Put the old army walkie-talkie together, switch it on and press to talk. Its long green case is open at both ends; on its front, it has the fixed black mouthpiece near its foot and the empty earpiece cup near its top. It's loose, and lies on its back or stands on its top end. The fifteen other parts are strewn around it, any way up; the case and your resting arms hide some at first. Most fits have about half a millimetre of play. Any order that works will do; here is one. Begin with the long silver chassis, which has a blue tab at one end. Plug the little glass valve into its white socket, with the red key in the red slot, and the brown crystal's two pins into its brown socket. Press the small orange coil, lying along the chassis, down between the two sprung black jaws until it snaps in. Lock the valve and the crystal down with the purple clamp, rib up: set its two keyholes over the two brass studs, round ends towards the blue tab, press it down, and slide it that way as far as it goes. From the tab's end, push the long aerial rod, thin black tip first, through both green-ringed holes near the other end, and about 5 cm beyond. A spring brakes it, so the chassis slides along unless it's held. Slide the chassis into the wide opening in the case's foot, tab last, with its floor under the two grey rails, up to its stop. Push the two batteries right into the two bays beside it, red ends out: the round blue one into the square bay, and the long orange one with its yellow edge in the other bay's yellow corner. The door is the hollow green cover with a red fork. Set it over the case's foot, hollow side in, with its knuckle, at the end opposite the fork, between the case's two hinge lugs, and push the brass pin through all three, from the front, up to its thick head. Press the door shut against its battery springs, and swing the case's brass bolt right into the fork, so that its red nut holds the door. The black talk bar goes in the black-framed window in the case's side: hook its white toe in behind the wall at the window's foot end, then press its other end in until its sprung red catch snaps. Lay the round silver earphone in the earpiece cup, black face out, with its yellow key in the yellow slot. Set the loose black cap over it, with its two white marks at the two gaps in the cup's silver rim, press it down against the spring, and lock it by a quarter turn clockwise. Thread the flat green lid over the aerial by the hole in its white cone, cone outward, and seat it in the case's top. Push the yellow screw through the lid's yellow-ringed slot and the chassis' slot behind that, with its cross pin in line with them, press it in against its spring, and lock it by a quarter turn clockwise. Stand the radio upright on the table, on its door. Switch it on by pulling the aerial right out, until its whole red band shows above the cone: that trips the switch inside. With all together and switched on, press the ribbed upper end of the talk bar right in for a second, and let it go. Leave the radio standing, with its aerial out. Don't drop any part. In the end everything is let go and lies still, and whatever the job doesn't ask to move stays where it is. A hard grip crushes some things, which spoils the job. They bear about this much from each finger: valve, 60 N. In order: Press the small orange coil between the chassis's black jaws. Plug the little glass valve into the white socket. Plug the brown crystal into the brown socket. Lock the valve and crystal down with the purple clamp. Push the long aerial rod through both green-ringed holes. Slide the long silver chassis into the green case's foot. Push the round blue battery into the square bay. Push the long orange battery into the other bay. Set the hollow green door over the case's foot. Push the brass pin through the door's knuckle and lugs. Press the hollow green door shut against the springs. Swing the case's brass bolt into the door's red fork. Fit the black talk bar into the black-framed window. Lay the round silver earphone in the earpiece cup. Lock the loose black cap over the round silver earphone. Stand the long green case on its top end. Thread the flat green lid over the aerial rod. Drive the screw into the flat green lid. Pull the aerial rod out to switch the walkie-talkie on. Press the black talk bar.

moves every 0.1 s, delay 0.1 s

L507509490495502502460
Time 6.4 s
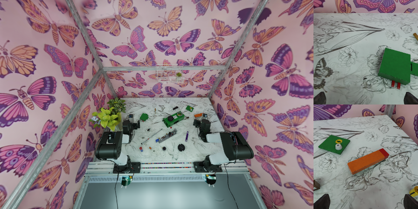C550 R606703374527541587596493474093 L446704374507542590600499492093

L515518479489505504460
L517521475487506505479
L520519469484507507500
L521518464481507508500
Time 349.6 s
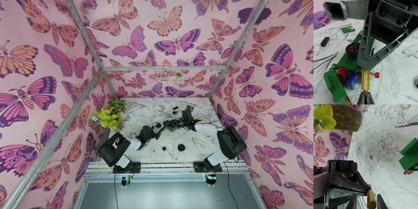C550 R521690350410542506542586529026 L514692345583526550552501414004

R498503502
R499501502
hold
R499498501
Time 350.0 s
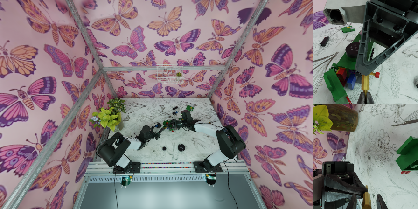C550 R520691350410544507544586527026 L514692345583526550552501414004

R499498500
hold
hold
hold
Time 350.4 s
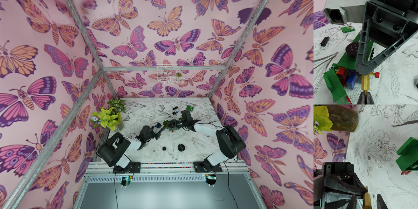C550 R520691350410544507544586527026 L514692345583526550552501414004

hold
R501499501501499500474
R501499501501500500474
R501499502501500500490
R501499501501500500491
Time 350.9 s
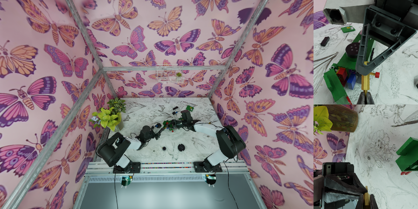C550 R520691350410544507544586527010 L514692345583526550552501414004

R501499501501500500491
R501499501
R501499501
R501499501
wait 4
L500500500500500500514
L500500500500500500514
L500500500500500500511
hold
L494498497
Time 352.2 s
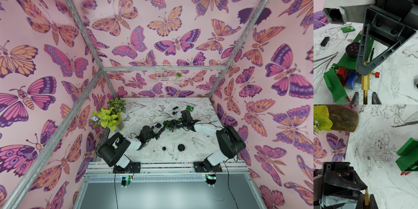C550 R520691351410544507544585529010 L514692345583526550552501414017

L489497494
L485496493
L489495496
L491497496
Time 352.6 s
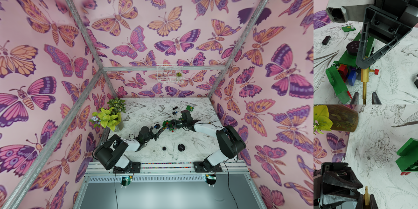C550 R520691351410544507544585529010 L511691344582525551553501415017

L493499495
L491498493
L491497494
L491497494
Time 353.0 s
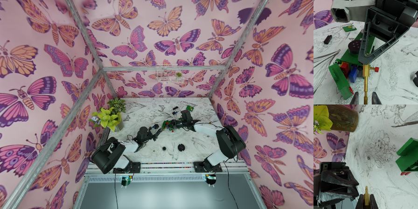C550 R520691351410544507544585529010 L509690343582526551553501415017

L492498494
L495500495
L497500497
L498501498
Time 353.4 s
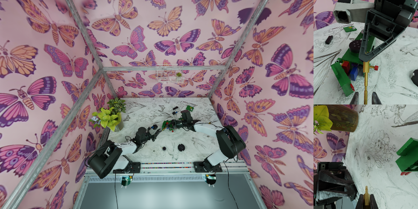C550 R520691351410544507544585528010 L507689341582525551552501415017

L498501498
hold
hold
hold
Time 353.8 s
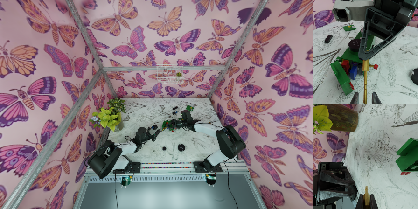C550 R520691351410544507544585528010 L507690341582526550552501415017

hold
hold
hold
hold
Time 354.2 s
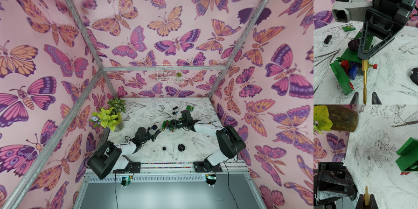C550 R520691350410544507544585528010 L507690341583526550551501414017

hold
R501491507505498494491 L500502507494497497500
R501483514510496488491 L500504513488494493500
R501476518515495483491 L500506519483491490500
R503482516515494479491 L501504524481489488500
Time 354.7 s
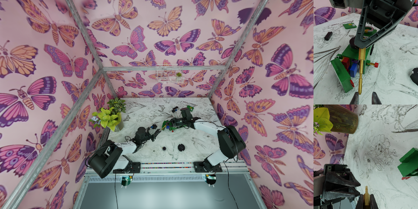C550 R519682356413548510548580537010 L506693342581529550555492417017

R507492511513494475491 L502497527482488486500
R508498509511493473491 L502494529483488485500
R509503510511493472491 L502495529483487485500
R510507511510494471491 L502497528482487485500
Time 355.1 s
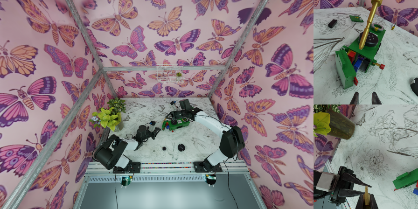C550 R519670363423561517559561553010 L506696348579531553561470427017

R510512511510494471491 L502500528482487485500
R509514513511494471491 L501503529481487485500
R510524515511494471491 L501512529481487485500
R510532516511494472491 L501519528481487485500
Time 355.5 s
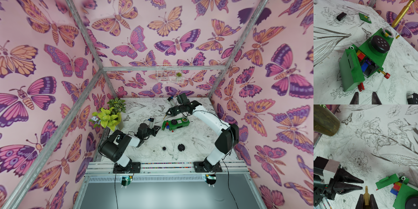C550 R520667369437574525568537563010 L506699354577533555564449442017

R510543517511494473491 L502513522488490489500
R508547517511495475491 L502501516495493492500
R506540514508496481491 L503488513501495493500
R504537512507496485491 L503487512503496495500
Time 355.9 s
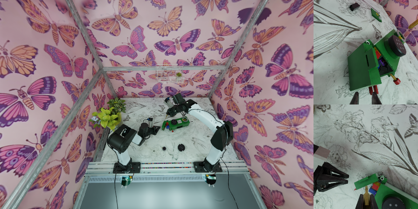C550 R522675373453583531571514569010 L505705357575535556563438454017

R503535511506497488491 L502490511503497496500
R501536509505497489491 L502492510503497497500
R499535508503497491491 L502495508502498498500
R499530506502498493491 L500499505
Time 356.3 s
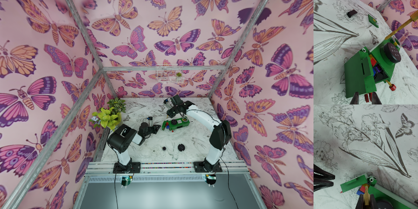C550 R524680376460584535570504571010 L506702359575531558562437453017

R499527504501498494491 L500501502
R498526502501498495491
R498527502500498496491
R498529501499498496491
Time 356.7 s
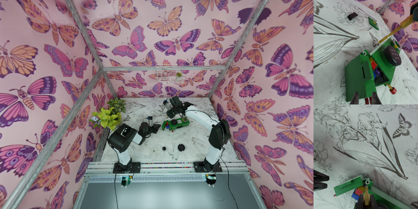C550 R524682377461584537570500572010 L506702360575531558562437454017

R498528501499498496491
R498526500499499496491
R498523500498499497491
R498521499498499497491
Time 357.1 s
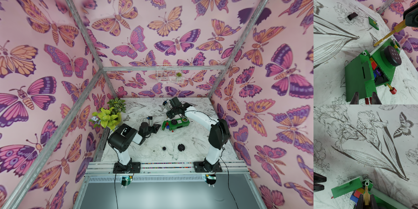C550 R524684377462584538569500572010 L506702360575531558562437454017

R498520499498499497491
R498520499498499497491
R498520499498499497491
R499518498498499497491
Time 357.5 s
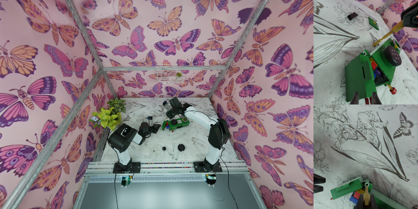C550 R523686377462585537569500572010 L506702360575531558562437454017

R500512498
R500503500
hold
R499498501
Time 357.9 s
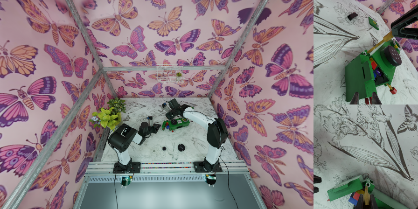C550 R523690377464586536569499573010 L506702360575531558562437454017

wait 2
R501501501
R502503502
R501503502
R502504501
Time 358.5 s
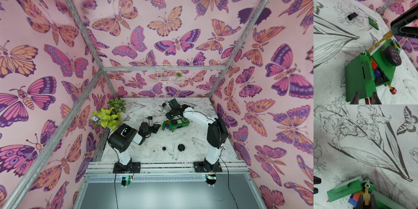C550 R523689377463585536568499573010 L506702360575531558562437454017

R503504500
R503504500
R503504500
R503504500
R503504500
R502503500
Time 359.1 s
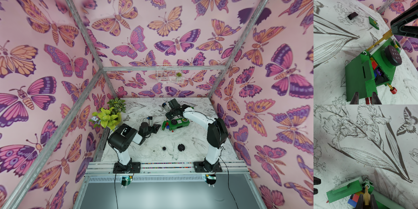C550 R523690377463586536568499573010 L506703360575532558562437454017

hold
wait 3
R500502500
R500503501
R500503501
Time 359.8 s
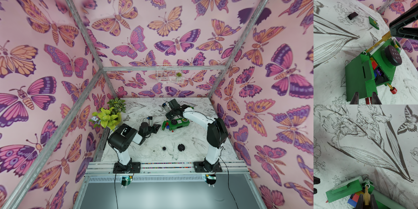C550 R523691377463586536568499573010 L506703360575532558562437454017

R500502501
R500502500
R501502500
R501503500
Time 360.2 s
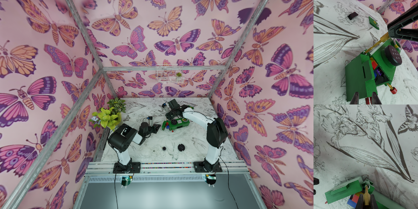C550 R523692377464586536568499573010 L506703360575532558562437454017

R500502500
R500502500
R500503500
R500503499
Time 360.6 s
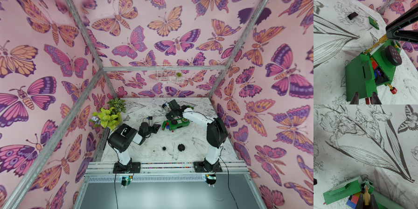C550 R523693377464586536569498573010 L506703360575532558562437454017

hold
hold
hold
hold
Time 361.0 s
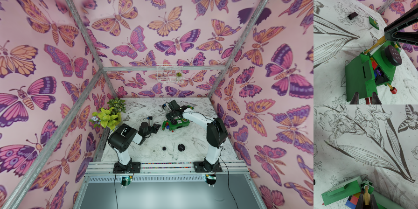C550 R524693377464586536569498573010 L506703360575532558562437454017

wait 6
R499504500499500501507
R499510500
R499515500
R499518500
R499519501
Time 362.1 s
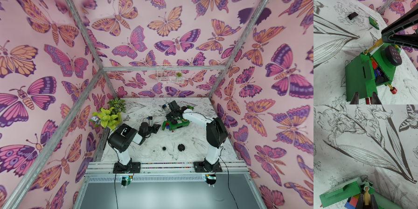C550 R524696377464586537569498573010 L506703360575532558562437454017

R499518501
R499516501
R499511501
R499510500
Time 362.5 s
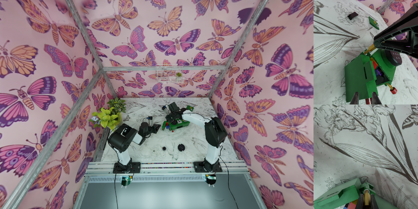C550 R524700377463586536569498573010 L506703360575532558562437454017

R498511500
R498513500
R497514499
R497511499
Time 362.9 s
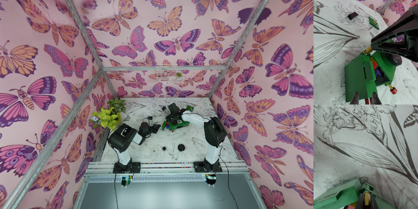C550 R524702377463586536569498573010 L506703360575532558562437454017

R498508500
R499505501
R499504500
R499504500
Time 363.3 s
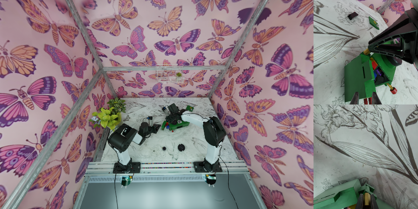C550 R524703377463586536569499573010 L506703360575532558562437454017

R499504500
R499503500
R499503500
R499503500
R499503500
R499502501
R499502500
R499502500
R499502500
R500502500
R499502500
R499501500500500499514 L500492502494503498483
R499499500500500499512 L499484503488507495483
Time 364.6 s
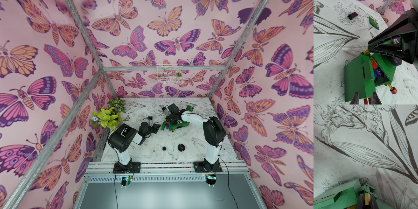C550 R523704377463586536569499572015 L506703360575532558563437455004

R499497499500500499507 L499478505483510493500
R500492498 L502477501480512491500
R505478493501501500500 L504489494478514491500
R509464489501502501500 L504499490476514492500
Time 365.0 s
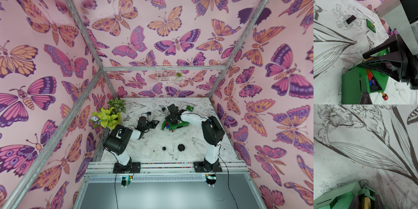C550 R523706378464586536570499572022 L504695366580533549555427460000

R511461487 L504502488479512493500
R509447485503504504495 L504504490480511493500
R507438486505506506495 L504507491480511493500
R505440486505507507494 L503507492481510493500
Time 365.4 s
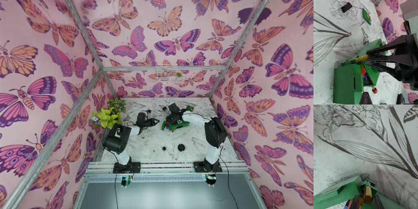C550 R525698375463585537572501570018 L504696366586536536547418468000

R503439486505509508494 L503505494482510493500
R503439487505511509494 L503504493482511493500
R503438489505512509495 L503503494483511493500
R503434487505515512495 L502505495481511492500
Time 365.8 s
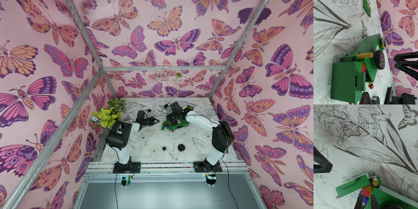C550 R523686371459582541577507564010 L504697368590535525541412477000

R505432484506518514495 L502506494479512491500
R510443475504520515495 L502510494478512491500
R515455468502522516500 L501514493478512491500
R522479463499522515500 L501522491482511492500
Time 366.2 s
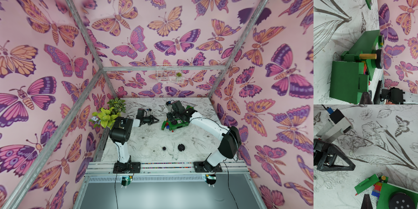C550 R523673365455575549584517552000 L504701371594532512534406490000

R524494464498521514500 L501529490486509493500
R521497472499519512500 L502526489490507494500
R519496475500518513500 L502513490494505495500
R518495475501518514500 L502499494499504495500
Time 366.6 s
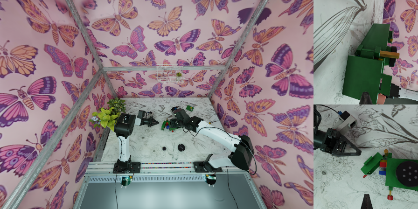C550 R528678352457575550589528535000 L504712369595531504531405501000

R520497474501517513500 L502492496501504496500
R520498473501518513500 L502493496500503496500
R520500474500518514500 L502494496500503497500
R519500477500518513500 L502495495499503497500
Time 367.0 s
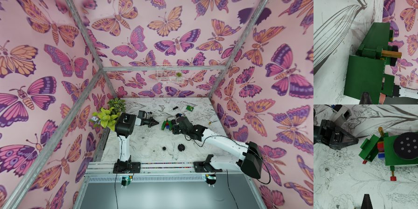C550 R533684341457573552590538522000 L504711369596529503529404499000

R520504483498520512500 L501496495499502497500
R520508489497522512500 L501497497
R521514502494523509500 L501498498
R520516513492523507500
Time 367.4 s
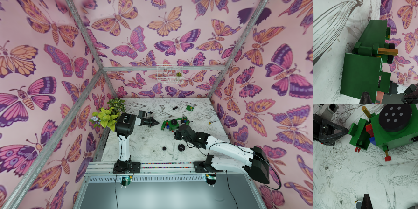C550 R538692334460575553589546503000 L505710369596527501527404499000

R515513527491521505500
R512514532490519503500
R508509530491514502500
R501494522497508504500 L500501499
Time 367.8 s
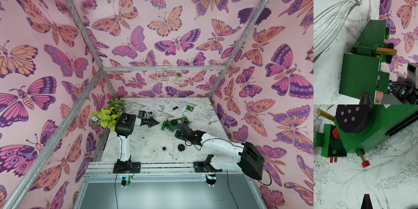C550 R542703340471583548587543478000 L505709369596526501526404499000

R499488520500506504500 L500502498
R500489518500505503500 L500502498
R502492519499506502500 L500501499
R503493517499506501500
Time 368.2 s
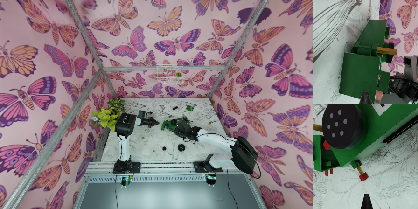C550 R542704345473585545585543471000 L505710368596526501526404500000

R503491514500505501500
R502490513501504501500
R504490513501504501500
R504490513500504501500
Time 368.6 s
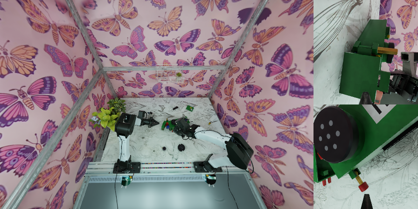C550 R542706347474586543584542466000 L505710368596526501526404500000

R504490513500504500500
R504489510501503500500
R505488506
R506488504
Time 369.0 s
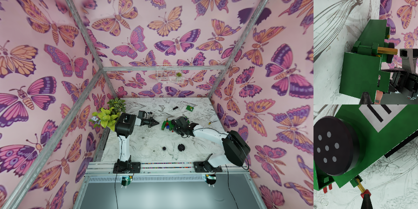C550 R541707350474587542583542463000 L505710368596526501526404500000

R506488504
R506488504
R506488504503501499500
R505488503
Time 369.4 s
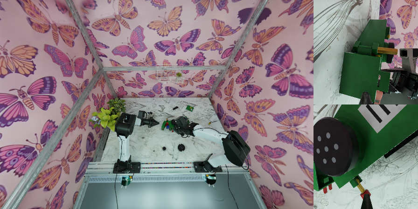C550 R542707350475587542583542463000 L505710368596526501526404500000

R504490503
R503491503
R502494503
R502497501
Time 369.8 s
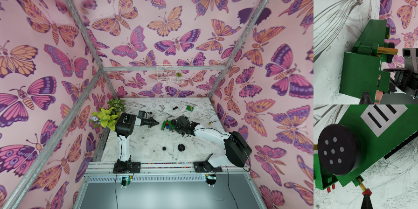C550 R542704351475586543582543463000 L505710368596526501526404500000

R501499501
hold
hold
hold
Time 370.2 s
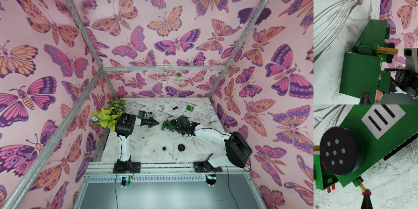C550 R543704351475586544583542464000 L505710368596527501527404500000

R498506502 L509502500
R498512503 L517504500
R497517505 L523505497
R497523505 L525508494
